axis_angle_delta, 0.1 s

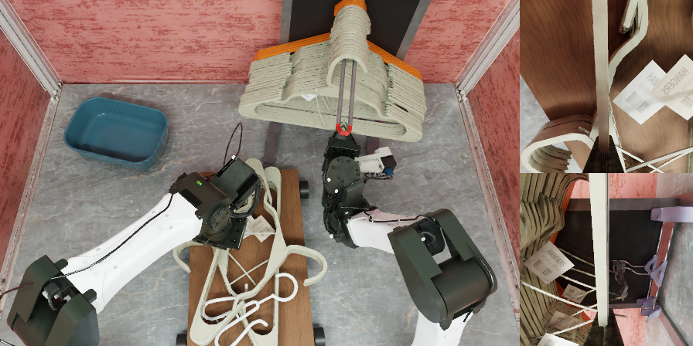R 499 -186 158, 98 -18 -6, -6 1 -100, 4. L 266 76 110, 9 -4 -100, -26 -96 2, 4. Camera 10 7 913, 45 -1 -89, -1 -100 1

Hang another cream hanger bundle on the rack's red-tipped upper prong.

right position: 0.7 -0.1 -0.4; rotation: -0.56 -0.69 0.47 2.0; gripper: 0.0
left position: -0.7 0.5 3.2; rotation: 0.58 0.81 0.00 2.4; gripper: 0.0
